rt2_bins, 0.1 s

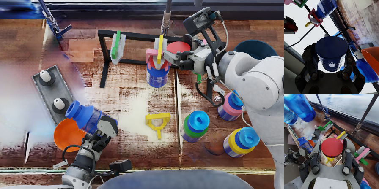R 538 -64 302, 59 67 -44, 65 -73 -24, 64. L 390 136 137, 94 -31 -12, 8 58 -81, 83. Camera 166 20 893, 38 0 -92, 0 -100 0

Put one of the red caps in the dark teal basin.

0 129 123 128 129 128 127 140 127 128 127 126 129 130 100
